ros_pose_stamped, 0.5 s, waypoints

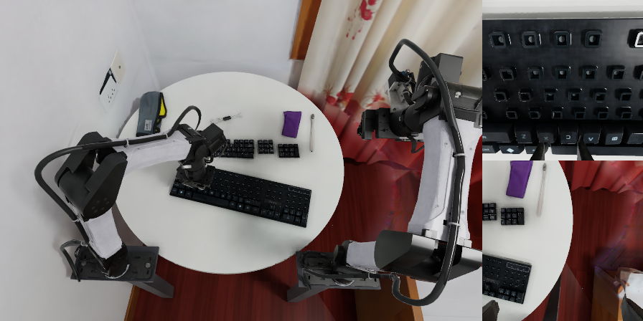R 272 -354 310, 45 2 -90, 1 -100 -2, 92. L 238 107 45, 0 2 -100, -21 -98 -2, 23. Camera -149 -24 869, 51 0 -86, 3 -100 2
right_pose: {position: {x: 0.2718, y: -0.3539, z: 0.3097}, orientation: {x: -0.973, y: -0.003, z: -0.229, w: 0.009}}
right_gripper: {position: 0.0918}
left_pose: {position: {x: 0.2381, y: 0.1070, z: 0.0447}, orientation: {x: -0.994, y: 0.105, z: 0.002, w: 0.011}}
left_gripper: {position: 0.0228}

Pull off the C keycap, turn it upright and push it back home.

right_pose: {position: {x: 0.2719, y: -0.3539, z: 0.3099}, orientation: {x: -0.973, y: -0.003, z: -0.229, w: 0.009}}
left_pose: {position: {x: 0.2354, y: 0.1041, z: 0.0404}, orientation: {x: -0.995, y: 0.096, z: 0.006, w: 0.008}}
left_gripper: {position: 0.0224}
